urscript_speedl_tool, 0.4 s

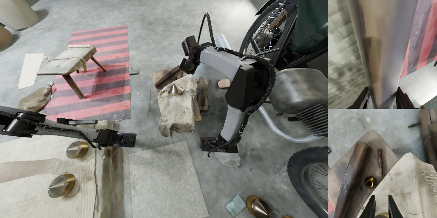R 137 490 504, -5 88 46, 89 25 -38, 20. L -716 685 187, 12 90 42, -4 -42 91, 40. Camera 884, -2 92 40, 100 3 0

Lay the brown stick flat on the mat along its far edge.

speedl(in_tool([0.000, 0.000, 0.000, 0.00, 0.00, 0.00]), a=5) # right
rq_move(197) # right
speedl(in_tool([0.222, -0.041, -0.028, -0.07, 0.27, -0.25]), a=5) # left
rq_move(255) # left
